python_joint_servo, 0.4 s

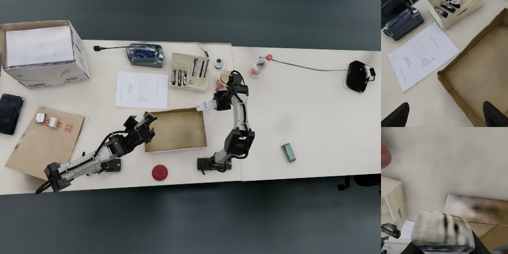R joints -7 103 85 -74 -17 72, 323 -297 125, 0 29 -96, -98 -19 -5, 48. L joints -63 65 58 -46 -25 -14, 198 81 206, 63 -28 -73, -58 -80 -18, 94. Camera 9 8 1331, 15 -14 -98, -1 -99 14
right.servo_j([-0.114, 1.793, 1.479, -1.296, -0.291, 1.262])
right.gripper.move(0.048)
left.servo_j([-1.097, 1.139, 1.008, -0.802, -0.435, -0.252])
left.gripper.move(0.094)

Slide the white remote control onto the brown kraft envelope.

right.servo_j([0.104, 1.722, 1.466, -1.299, -0.352, 1.231])
right.gripper.move(0.004)
left.servo_j([-1.319, 1.306, 1.058, -0.718, -0.624, -0.366])
